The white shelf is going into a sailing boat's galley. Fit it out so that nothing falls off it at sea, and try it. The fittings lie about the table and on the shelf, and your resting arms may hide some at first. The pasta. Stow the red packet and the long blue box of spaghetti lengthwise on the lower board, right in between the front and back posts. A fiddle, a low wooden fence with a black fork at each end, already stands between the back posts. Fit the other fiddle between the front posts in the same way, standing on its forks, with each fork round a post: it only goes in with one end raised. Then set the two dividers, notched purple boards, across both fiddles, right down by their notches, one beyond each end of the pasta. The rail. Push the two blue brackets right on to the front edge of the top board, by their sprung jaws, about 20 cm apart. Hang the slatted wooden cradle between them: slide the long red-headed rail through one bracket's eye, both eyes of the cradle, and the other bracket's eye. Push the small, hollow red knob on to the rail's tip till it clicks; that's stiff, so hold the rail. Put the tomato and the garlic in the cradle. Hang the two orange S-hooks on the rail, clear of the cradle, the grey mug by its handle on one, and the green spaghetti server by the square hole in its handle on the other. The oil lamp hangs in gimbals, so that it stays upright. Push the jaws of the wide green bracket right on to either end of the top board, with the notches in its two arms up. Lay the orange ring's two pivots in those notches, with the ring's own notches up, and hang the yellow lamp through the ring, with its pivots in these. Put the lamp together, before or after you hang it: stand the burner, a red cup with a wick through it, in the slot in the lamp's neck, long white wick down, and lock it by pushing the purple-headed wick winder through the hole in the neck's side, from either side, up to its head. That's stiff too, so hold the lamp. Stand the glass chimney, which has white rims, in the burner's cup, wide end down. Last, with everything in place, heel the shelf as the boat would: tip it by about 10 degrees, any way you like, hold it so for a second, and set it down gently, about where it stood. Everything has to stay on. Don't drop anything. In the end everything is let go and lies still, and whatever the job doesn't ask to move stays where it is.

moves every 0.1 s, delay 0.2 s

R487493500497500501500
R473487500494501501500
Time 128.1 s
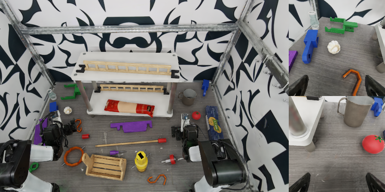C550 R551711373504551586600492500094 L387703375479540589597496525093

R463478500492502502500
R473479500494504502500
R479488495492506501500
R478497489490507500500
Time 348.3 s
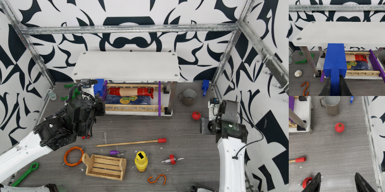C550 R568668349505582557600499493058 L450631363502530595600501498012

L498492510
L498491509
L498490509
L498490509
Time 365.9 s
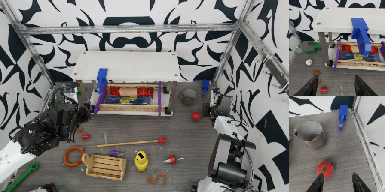C550 R586692391511565575599501485049 L430639357495544590600501505061

R521497537515505496500 L474528490485501497500
R524500543516506496500 L467531491484500497500
R520498535514505496500 L477524491487502497500
R518496536514506496493 L480525490487504497500
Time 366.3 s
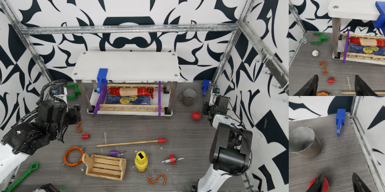C550 R590698399513560579598501483049 L419645356491555583599500511061

R517494539516506495493 L478525490486504497500
R519497545517506495500 L470528490485503498500
R514498535514505496500 L479523491488504498500
R511497534514504496500 L482523489488506498500
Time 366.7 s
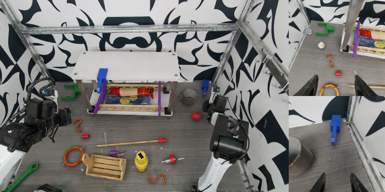C550 R595703409519552583598500478042 L407651354489565576599500515061

R510494535515505496500 L481524489489507498500
R510496541516505496500 L473526488488505498500
R508497531514504497500 L481522490490506498500
R506497527512504497500 L484521489490507498500
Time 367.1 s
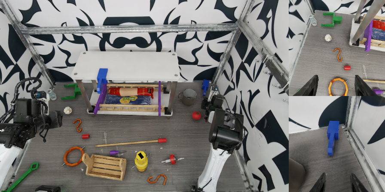C550 R597707419522545587597499476042 L397658352488573568599501516061

R506494523512504497500 L485522489491508498500
R505492525512504497500 L482524489491506498500
R504494521511503498500 L486522490492506498500
R504494517509503499500 L492517493493507497500
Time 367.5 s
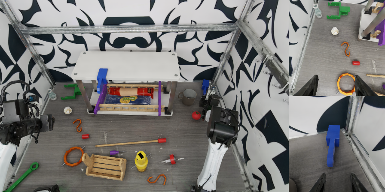C550 R598711426525539589597498474042 L387663349488578561599503516061

R504494516509503499500 L499512495496506497500
R504494516509503499500 L504508497497505497500
R502495515508503499500 L507505498499504497500
R502497513507503499500 L506504498499503497500
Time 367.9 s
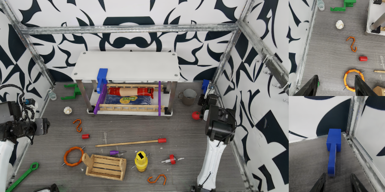C550 R598712430526535590596498473042 L384666347489581558599504513061

R502496512507503499500 L506504498499503497500
R503495512508503499500 L505504498499502497500
R503496512507503499500 L505504498499502497500
R503495510507503499500 L505504498499501497500
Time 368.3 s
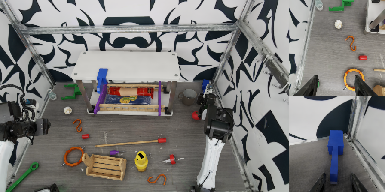C550 R597713433527533591596498472042 L384666347490581558599504511061

R503493507506502500500 L505504498499501497500
R503492505506502500500 L505504498499501497500
R504491504505502500500 L505504498499501497500
R503492504505502500500 L505504498499501497500
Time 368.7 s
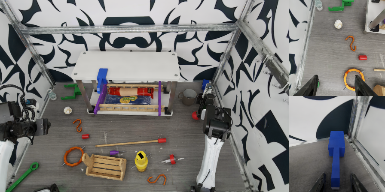C550 R597714434528531591596498472042 L384666347490581558599504511061

R503492504505502500500 L504504499499501497500
R503492504505502500500 L503503499
R503492504505502499500 L502501500
R503492504505502499500
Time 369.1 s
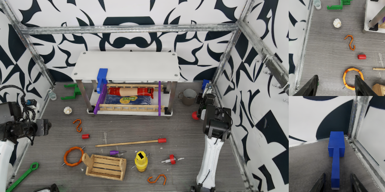C550 R597714434528531591596498471042 L385667347492582557599502510061

R503493503504501500500
R502495502503501500500
R502496502503501500500
R502496502503501500500
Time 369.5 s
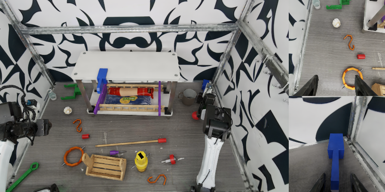C550 R598713435528529591596499471042 L386667347493582557600502510061

R502496502503501500500
R502496502503501500500
R502496502503501500500
R502497502
R501498501
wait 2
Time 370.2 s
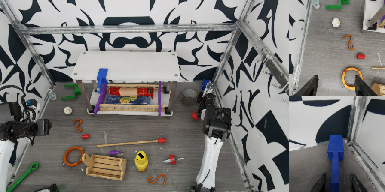C550 R598712435529527592595499470042 L386667347493582557600502510061

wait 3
R500507498497500501500
R499514497494500501500
R499518505493500501500
R499521514493500501500
R501520518494500501500
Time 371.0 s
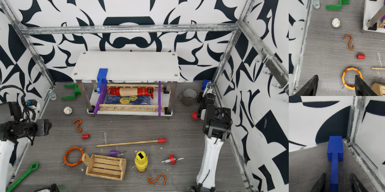C550 R598713436529528591595499470042 L386667347493582557600502510061

R501519516494500501500
R503517512494500501500
R504515510494500501500
R503513507495500501500
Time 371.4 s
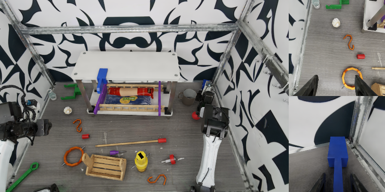C550 R599716442529528591595499470042 L386667347493582557600502510061

R502504504498500500500
R502496503502500499500
R501496501
R501496501
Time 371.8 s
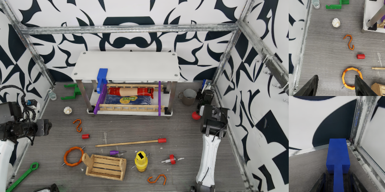C550 R600716445529529591595499470042 L386667347493582557600502510061

R501497501
R501498501
R501499500
hold
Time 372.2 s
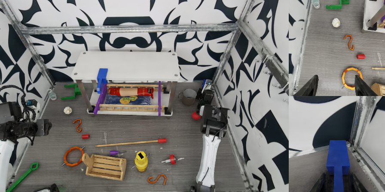C550 R600716445529527592595499470042 L386667347493582557600502510061

R501499500500500500460
R501500500500500500460
R501500500500500500482
R501500500500500500489
R501500500500500500489
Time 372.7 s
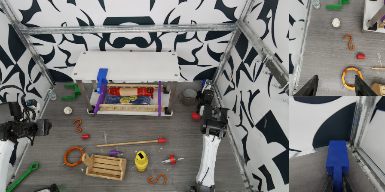C550 R600715445530527592595499469012 L386667347493582557600502510061

R501499500500500500489
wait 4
R501483500
R500467500
R499452498
R498438496
R495429488501499499490
R492428480
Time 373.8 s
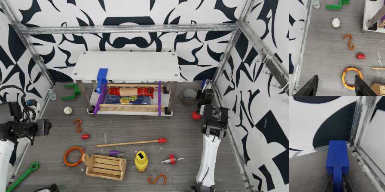C550 R600712445529530591595499470012 L386667347493582557600502510061

R486429469
R483432464500498500490
R478430460
R476425459
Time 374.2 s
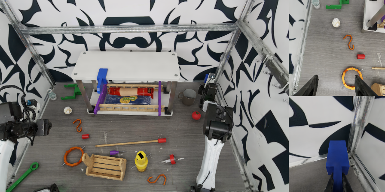C550 R597695438529530591595499470012 L386667347493582557600502510061

R473425458501498500490
R473430457
R472436455499499501490
R472442453497500501490
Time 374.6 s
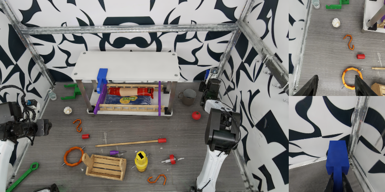C550 R590673427527528592596499472012 L386667347493582557600502510061

R470446452496500501490
R469449451496500502490
R468453450496500502490
R467456449496500502490
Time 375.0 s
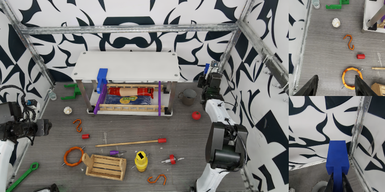C550 R580652415525527593596500474012 L386667347493582557600502510061

R466459449496500502490
R465458450497501502490
R463455450
R462452449500501501490
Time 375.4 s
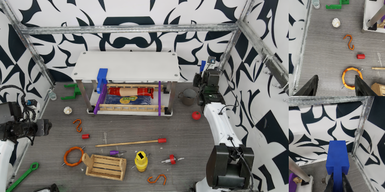C550 R567639403522530593597501476012 L386667347493582557600502510061

R466460452
R472469456500502501490
R477476461499503501490
R488485470498503501490
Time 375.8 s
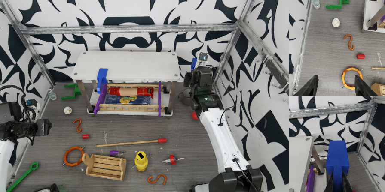C550 R552626391519529594598502480012 L386667347493582557600502510061

R486485470
R483484468500502500490
R476481464
R484481469503501500490
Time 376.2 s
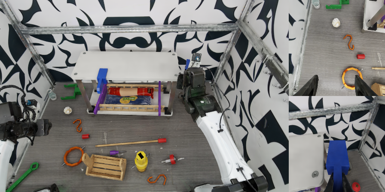C550 R544624385518532593598502480012 L386667347493582557600502510061

R487483469503502501490
R485487469502502500490
R477489466502501500490
R484489472
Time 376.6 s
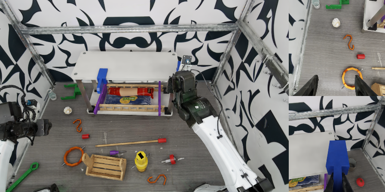C550 R533621378515531594599502483012 L386667347493582557600502510061

R488491473502502500490
R488493472502503500490
R480495468502501500490
R487495474
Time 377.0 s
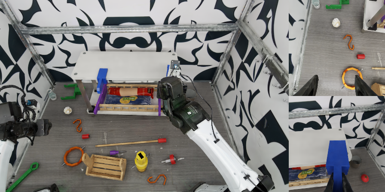C550 R522621372511530595599501488012 L386667347493582557600502510061

R490499476501502500490
R489503477501502499490
R480507474501500498490
R486508480
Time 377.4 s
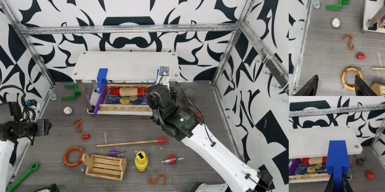C550 R512621365507529595600503492012 L386667347493582557600502510061

R487516483499501496490
R484523484498501495490
R479526482498499494490
R485523486498499494490
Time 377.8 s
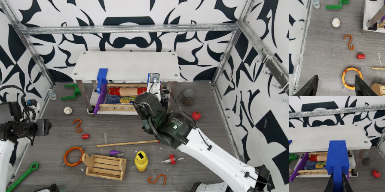C550 R503622359502528596600504497012 L386667347493582557600502510061

R499516502499502495490
R508509514500504497490
R510506519501504497490
R507506514501502497490
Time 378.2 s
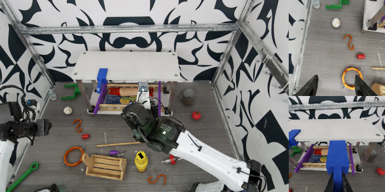C550 R497628357500530596600502500012 L386667347493582557600502510061

R503506511
R502506510
R502506511
R502506510499499497490
